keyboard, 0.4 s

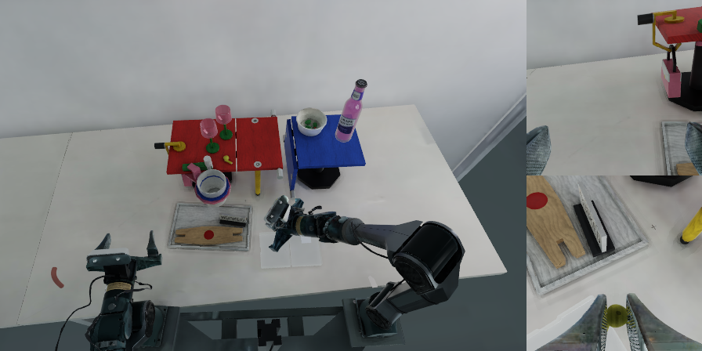R 34 831 375, -58 72 38, 48 -7 87, 16. L -328 742 289, -14 23 96, 99 11 12, 100. Camera 916, 1 84 54, 100 -1 0

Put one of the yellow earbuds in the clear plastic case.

R> d10 f44 s26 k3 q8 j1 x16
